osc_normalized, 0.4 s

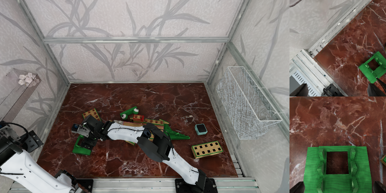R 229 278 81, 10 70 -71, 99 -15 0, 87. L 101 423 291, 41 40 -82, 70 -72 0, 78. Camera -130 -57 876, 64 0 -77, 0 -100 -1

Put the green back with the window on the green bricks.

[0.003, 0.084, -0.143, -0.001, 0.000, 0.004, -0.87, 0.000, 0.000, 0.000, 0.000, 0.000, 0.000, -0.68]
